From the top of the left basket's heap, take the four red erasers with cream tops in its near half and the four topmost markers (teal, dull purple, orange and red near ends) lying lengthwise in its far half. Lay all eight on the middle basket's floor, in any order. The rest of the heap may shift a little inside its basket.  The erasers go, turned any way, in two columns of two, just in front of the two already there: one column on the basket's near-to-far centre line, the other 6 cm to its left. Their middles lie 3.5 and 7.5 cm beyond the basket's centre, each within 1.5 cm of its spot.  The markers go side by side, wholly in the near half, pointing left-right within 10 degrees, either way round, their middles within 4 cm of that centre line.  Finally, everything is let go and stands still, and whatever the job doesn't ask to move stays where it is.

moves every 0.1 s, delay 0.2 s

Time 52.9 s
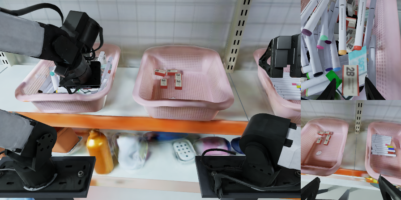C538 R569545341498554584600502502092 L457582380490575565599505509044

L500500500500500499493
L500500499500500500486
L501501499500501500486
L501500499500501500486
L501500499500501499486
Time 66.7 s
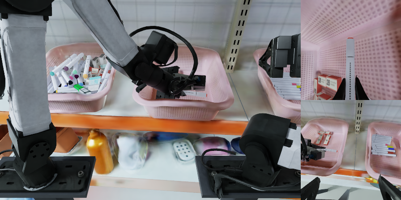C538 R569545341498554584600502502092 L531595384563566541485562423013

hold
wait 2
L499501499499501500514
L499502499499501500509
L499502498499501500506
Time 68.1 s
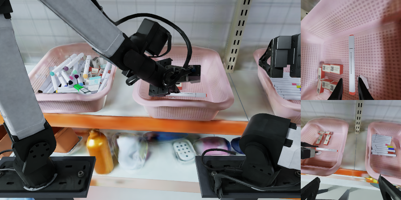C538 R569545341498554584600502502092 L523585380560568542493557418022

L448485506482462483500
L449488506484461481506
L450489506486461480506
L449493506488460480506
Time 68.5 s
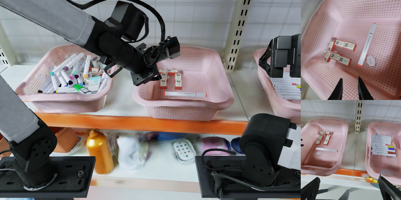C538 R569545341498554584600502502092 L508577383554567552531542415023

L448496506489460481500
L446501506490459482500
L444504506491459482500
L442507505492458483500
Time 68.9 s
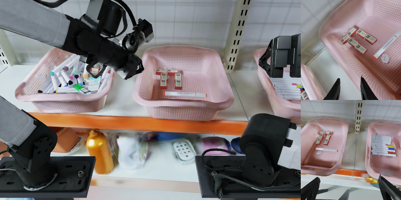C538 R569545341498554584600502502092 L493572387543562565568525431030

L442507504492458484500
L443498509495459483500
L443488515499459483500
L444494516498463487500
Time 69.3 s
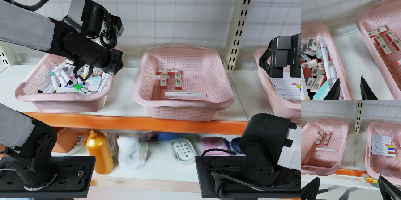C538 R569545341498554584600502502092 L474572392521562576595506469030

L446501516497466492500
L457502517498475496500
L466503516499482500500
L475498513501489503500
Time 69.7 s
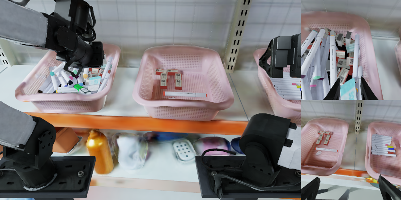C538 R569545341498554584600502502092 L459573396501563577600497501030

L481494512502493505500
L490495508501497503500
L498497505500500501500
L500496503
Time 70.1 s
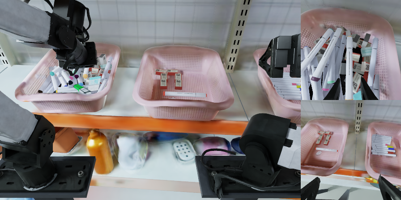C538 R569545341498554584600502502092 L451575400491565575599499512030

L500495503
L500494503
L500494503
L501494503
L501494503
L500495503
L500495503
L500495502
L500495502
L501495503
L500495503
L500495502
L502502509499501498500
L503509515497502497500
L502513517496502497500
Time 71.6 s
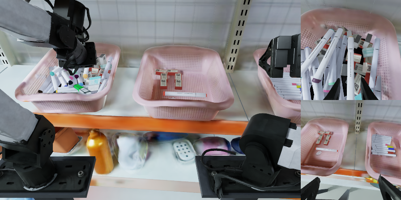C538 R569545341498554584600502502092 L451576400491565575599500512030

L501513516496502497500
L502508514498502498500
L503505512499502498500
L500500507500500500500
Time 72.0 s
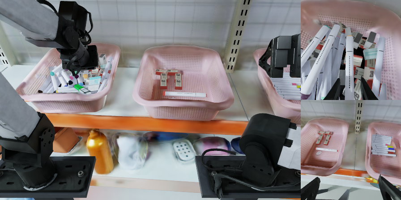C538 R569545341498554584600502502092 L451581405492570571599498512030

L496498503500499501500
L496498502
L497498502
L497498502
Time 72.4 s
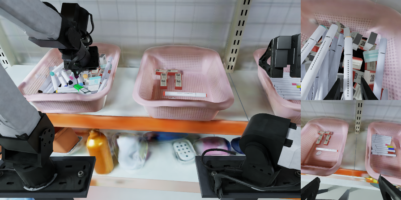C538 R569545341498554584600502502092 L451583406493571571599498512030

L497498502
L497498502
L498498501
hold
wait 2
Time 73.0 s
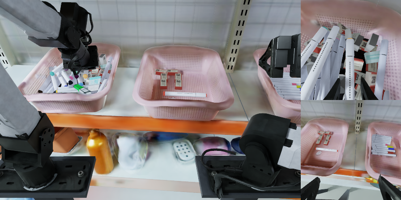C538 R569545341498554584600502502092 L450582407492570571599499512030

L500500499500500500493
L500500499500500500493
L500500499500500500486
L500500499500500500486
L500500499500500500489
L500500499500500500491
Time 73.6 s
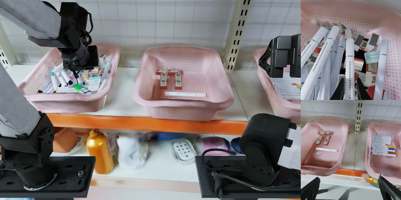C538 R569545341498554584600502502092 L450582407492570571599499512016

L501490494503501502491
L503481488507502504495
L516473484510511505495
L529473480510519505495
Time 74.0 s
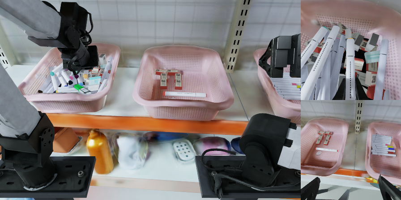C538 R569545341498554584600502502092 L450580406492569572599499512013

L544484477507529508490
L555493474506537510490
L561502471504541512490
L564504470504543512490
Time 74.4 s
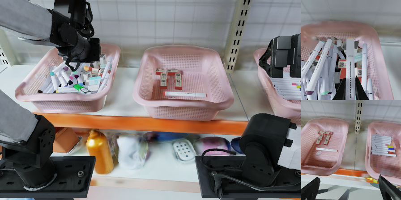C538 R569545341498554584600502502092 L458571402502560580600505494013

L567498475506543511490
L569493479507543511490
L570495477507544511490
L570497476507544511490
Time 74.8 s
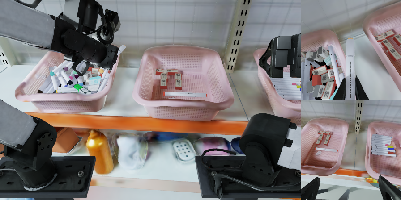C538 R569545341498554584600502502092 L477570395528558576587517455013

L571500473506544511490
L570502470506544511490
L570504470507544510490
L568508470508544510490
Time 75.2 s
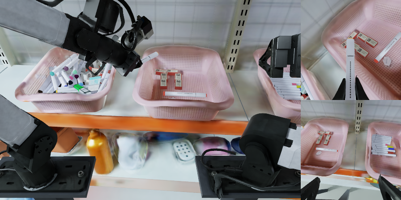C538 R569545341498554584600502502092 L498571388551560561557529423013

L564520471508544509490
L560530471509543508490
L550540477509537508490
L542546481509531508490
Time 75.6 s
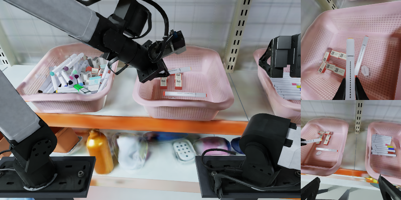C538 R569545341498554584600502502092 L520578380566565537511540409013

L526539493509519507490
L514533502508509506490
L505520509505502503490
L500514512503499502490
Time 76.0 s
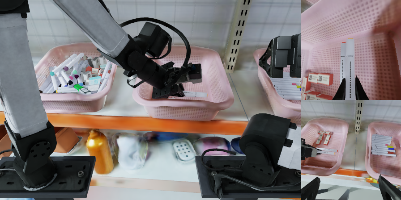C538 R569545341498554584600502502092 L529592377567569527488546412013

L501505507
L502499503
L502499501
L502499500
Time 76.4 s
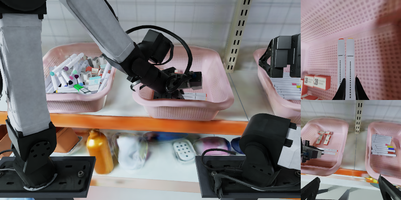C538 R569545341498554584600502502092 L529596380565570529486549414013

L502499500
L502499500
L502499500
L502499500
L502499500
L502499500
L502499500
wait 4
L501500499500501499514
L501501499500501499509
L500502498499501500506
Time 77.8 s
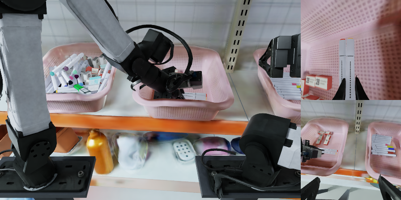C538 R569545341498554584600502502092 L529596380566569530487550414015

L498504496
L494493486497500500500
L490482476495499499500
L477465479492493496500
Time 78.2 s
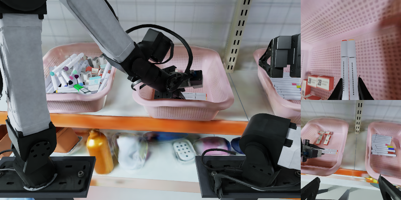C538 R569545341498554584600502502092 L529596380566569530487550414022

L468453485489488493500
L454456496485479489500
L443464504482473486500
L436476507480469484500
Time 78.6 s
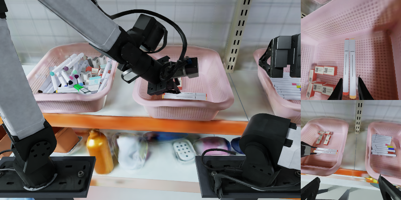C538 R569545341498554584600502502092 L523584377566569531495545411022

L436483507481468483500
L436490509483467482505
L436494510486466482505
L435501510487465483505
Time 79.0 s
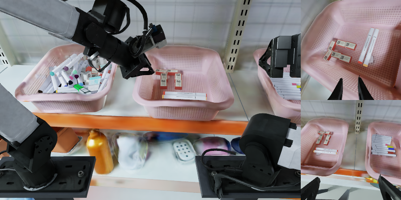C538 R569545341498554584600502502092 L502572384563563545533531411023

L435505510488464483500
L432507512490462484500
L429508513491461486500
L427503518493461487500
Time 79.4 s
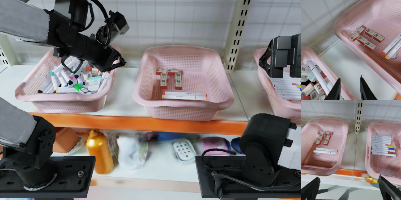C538 R569545341498554584600502502092 L479570392551559563569516430029

L427497523496461487500
L432500521497465490500
L438504519497470494500
L452505515498479499500
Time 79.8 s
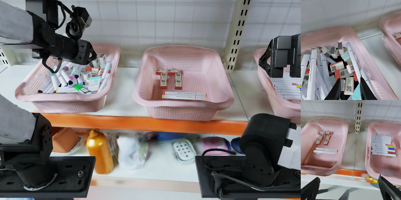C538 R569545341498554584600502502092 L455569400528556578593503464029

L463506511498487502500
L474504508499491503500
L480502506499493503500
L489501503500497502500
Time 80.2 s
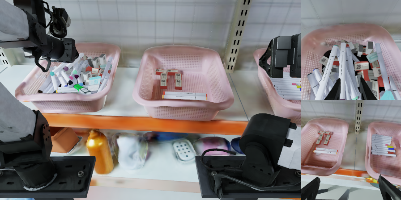C538 R569545341498554584600502502092 L439572406511559580599501486029

L494501501
L497501499
L498501499
L498501498
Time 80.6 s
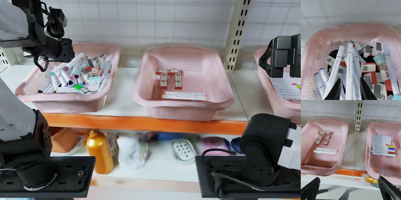C538 R569545341498554584600502502092 L437572407509559581599502488029

L498501498
L498501498
L498501498
L498501498
L498501498
L498501498
L499501498
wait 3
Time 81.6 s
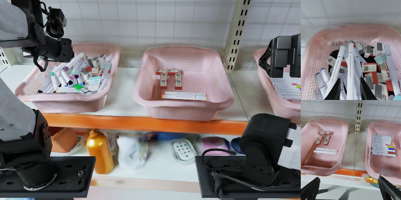C538 R569545341498554584600502502092 L437572407508559581599503489029

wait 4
L502509505497500501500
L503517510495500502500
L503523514493499501500
L504521518494498499500
L504511519497499499500
L503507517498499499500
L502502512500501499500
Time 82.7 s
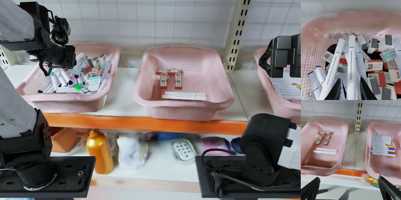C538 R569545341498554584600502502092 L436580409506566575599503490029

L502500508
L502499506
L502499506
L502499506
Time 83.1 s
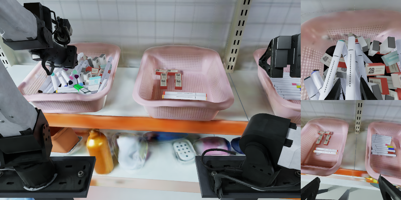C538 R569545341498554584600502502092 L437581411506566575599503490029

L503499506
L503500506
L503499506
L503500506
L503499506
L503499506
L503499506
L503499506
L503499506
L502499506
L501499505
L501499503
L502499502
L502499502
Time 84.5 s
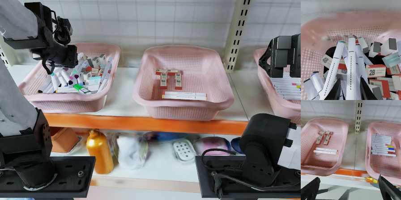C538 R569545341498554584600502502092 L437581412506566575599503490029

L501499502
L501499502
L501499502
L502499502
L502499502
L501499502
L501499502
L501499501
L501499501500501500493
L501499501500501500493
L501500501500501500486
L501501500500501500487
L501501500500501500489
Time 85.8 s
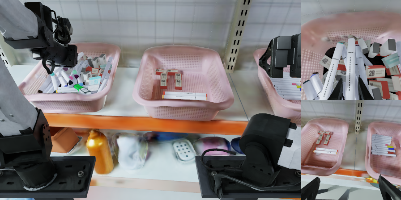C538 R569545341498554584600502502092 L437581412507566575599502489019

L501500500500501500491
L505492494503501498491
L509483488506502495495
L522475483509509498495
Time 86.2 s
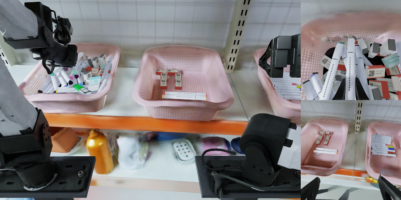C538 R569545341498554584600502502092 L437581412507566575599502489013

L534473479510516500495
L548482474507525504490
L561492469504532507490
L569501465503536509490
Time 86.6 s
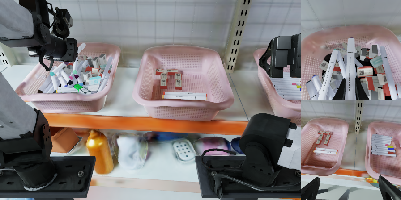C538 R569545341498554584600502502092 L444571408516557581597504478013

L570506463503537510490
L571500466505537511490
L571492471507537511490
L571497470506537511490
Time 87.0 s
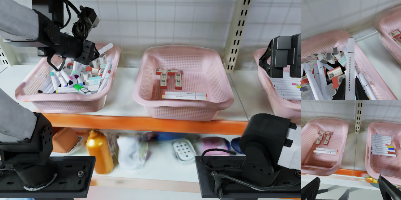C538 R569545341498554584600502502092 L464569400538557573584512447013

L570502471505537511490
L571503472507537510490
L570505471508537510490
L569509469510537509490
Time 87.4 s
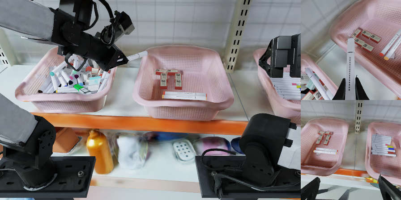C538 R569545341498554584600502502092 L488570391558559556555522419013

L569511469511537507490
L565522470510536507490
L561529470510536506490
L548535477509529505490
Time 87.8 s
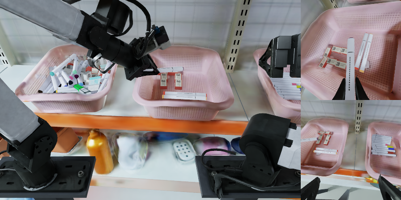C538 R569545341498554584600502502092 L511575381570562535517533407013

L537537482507524505490
L519534493505514506490
L509529501504506506490
L501519507503501504490
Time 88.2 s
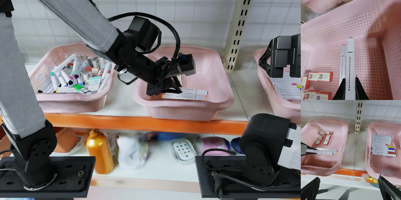C538 R569545341498554584600502502092 L526587374574565518488539409013

L497514511503498504490
L497506507502499502490
L499501504
L500499502
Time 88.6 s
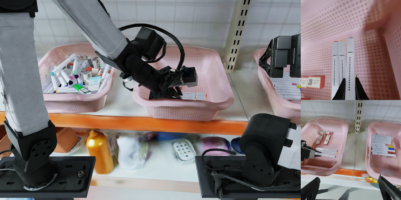C538 R569545341498554584600502502092 L527594376571568517483540410013

L499499502
L499499502
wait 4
L499500501500500500514
L499500501500500500510
L499500500499500500506
hold
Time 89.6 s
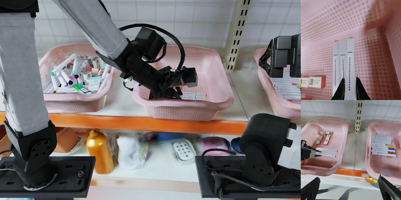C538 R569545341498554584600502502092 L527594376571568518483541411024

L493491492
L486481484498499500500
L481455492498493496500
L479436501497486493500
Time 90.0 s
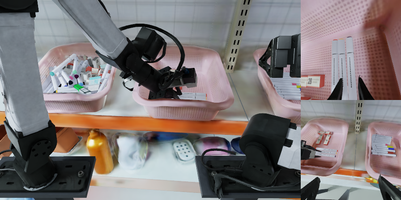C538 R569545341498554584600502502092 L526594375570570517482540410023

L461452502491480491500
L447469500486476490500
L435483503484473489500
L432491503483472488500
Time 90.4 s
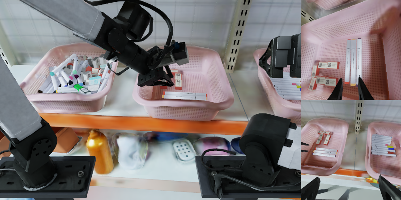C538 R569545341498554584600502502092 L517576376571566526498538408023

L432495509486471487506
L432500511488470487505
L432506511488470488506
L432509511488470488500
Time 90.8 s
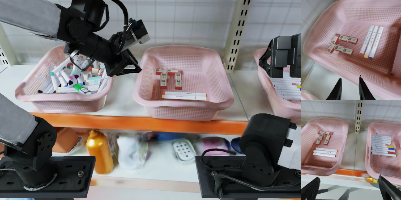C538 R569545341498554584600502502092 L492570384566561544534527410026

L431503518491470488500
L431497524494469488500
L428501524495468490500
L424503525496467492500
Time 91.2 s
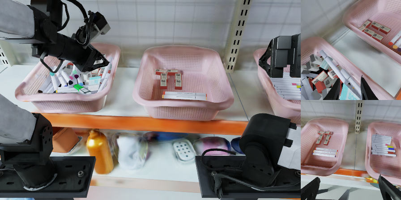C538 R569545341498554584600502502092 L463570394549559564571515432031

L429506522496470494500
L435508520497474496500
L451510514497482499500
L463511510498489502500
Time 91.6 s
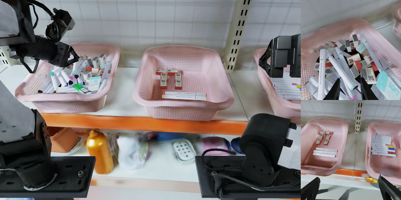C538 R569545341498554584600502502092 L441571401530559575589510456031

L477508507499494503500
L484506505499496502500
L490502503500498502500
L493500502
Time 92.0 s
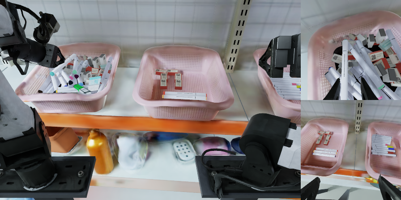C538 R569545341498554584600502502092 L429575404520561577594509468031

L496499502
L497499502
L498500502
L498500501
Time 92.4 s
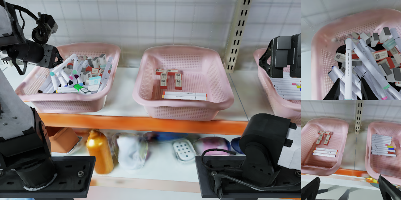C538 R569545341498554584600502502092 L427575405518562577595510469031

L498500501
L498500501
L498500501
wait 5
L503508506498498499500
L506517511496497498500
L507522514494497498500
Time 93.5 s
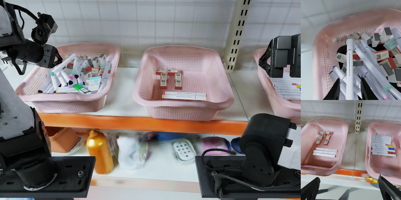C538 R569545341498554584600502502092 L426575406517561577595512470031

L509522514494498498500
L508516512497499498500
L508512509
L503506504499500499500
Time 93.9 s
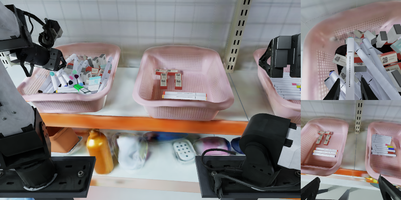C538 R569545341498554584600502502092 L427582411516565575595510471031

L498502501499499501500
L498499500
hold
hold
